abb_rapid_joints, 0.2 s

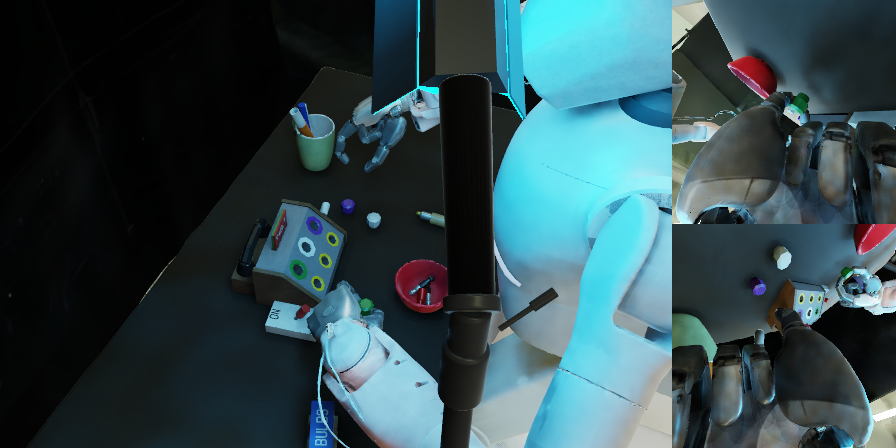R joints 81 -66 -16 101 -76 -11 -12, 464 -190 106, 7 53 -85, -99 15 0, 37, tips -44 -77 199, -39 -121 197, -20 -80 96, 0 -81 91, 19 -87 80. L joints 24 -55 39 100 -108 8 10, 348 89 44, -19 -62 -76, 95 -30 0, 24, tips -40 84 196, -40 118 197, -19 77 100, 2 78 95, 21 84 84. Camera 150 739 984, 25 -63 -73, -93 -36 0
T_ROB_R: MoveAbsJ [81.0,-65.8,-15.9,101.1,-76.3,-10.7,-12.0], vmax, fine, tool0;
T_ROB_R: g_MoveTo 37.1;
T_ROB_R: Set_thumb [-44.2,-77.1,199.0];
T_ROB_R: Set_index [-39.4,-121.1,197.5];
T_ROB_R: Set_middle [-19.6,-80.3,96.3];
T_ROB_R: Set_ring [0.3,-80.7,91.0];
T_ROB_R: Set_little [18.6,-86.9,80.2];
T_ROB_L: MoveAbsJ [23.5,-54.6,38.7,100.5,-107.9,7.6,10.0], vmax, fine, tool0;
T_ROB_L: g_MoveTo 23.6;
T_ROB_L: Set_thumb [-40.5,84.0,196.4];
T_ROB_L: Set_index [-39.9,118.1,197.3];
T_ROB_L: Set_middle [-19.4,76.8,99.8];
T_ROB_L: Set_ring [2.4,77.9,94.8];
T_ROB_L: Set_little [20.5,83.7,84.0];

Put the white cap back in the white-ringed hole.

T_ROB_R: MoveAbsJ [79.4,-64.2,-18.3,103.1,-81.5,-11.7,-9.8], vmax, fine, tool0;
T_ROB_R: g_MoveTo 43.2;
T_ROB_R: Set_thumb [-44.8,-76.0,199.3];
T_ROB_R: Set_index [-39.9,-122.5,197.8];
T_ROB_L: g_MoveTo 10.4;
T_ROB_L: Set_thumb [-40.6,83.8,196.4];
T_ROB_L: Set_index [-39.8,117.9,197.2];
T_ROB_L: Set_ring [2.4,78.0,94.7];
